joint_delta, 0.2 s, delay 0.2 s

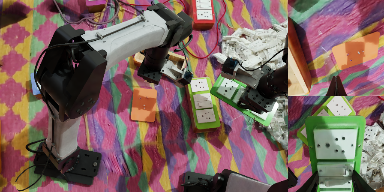R joints -9 84 70 -74 -8 -76, 255 -245 147, 6 14 -99, 92 -39 0, 56. L joints -35 118 93 -75 1 67, 287 28 74, -14 8 -99, -97 19 16, 3. Camera 12 -6 704, 32 6 -94, 19 -98 0

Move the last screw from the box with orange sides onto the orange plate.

R500500500500500500493 L451282199670493476498
